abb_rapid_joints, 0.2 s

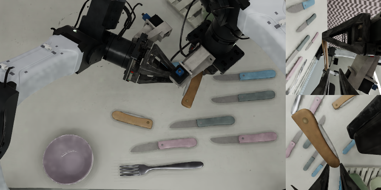R joints 25 109 97 -78 -10 -107, 309 -121 132, -9 16 -98, 72 69 5, 23. L joints -31 113 72 -8 77 -51, 277 -53 161, -37 -91 -16, 9 -21 97, 20. Camera -2 -3 853, 32 1 -95, 1 -100 -1
T_ROB_R: MoveAbsJ [25.1,109.3,97.1,-77.8,-10.2,-107.3], vmax, fine, tool0;
T_ROB_R: g_MoveTo 22.6;
T_ROB_L: MoveAbsJ [-30.7,112.8,72.3,-8.5,76.9,-50.8], vmax, fine, tool0;
T_ROB_L: g_MoveTo 20.3;

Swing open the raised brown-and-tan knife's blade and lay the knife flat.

T_ROB_R: MoveAbsJ [25.0,107.0,98.0,-79.0,-11.9,-108.4], vmax, fine, tool0;
T_ROB_R: g_MoveTo 0.0;
T_ROB_L: MoveAbsJ [-31.4,114.2,73.0,-6.7,75.4,-51.4], vmax, fine, tool0;
T_ROB_L: g_MoveTo 20.0;
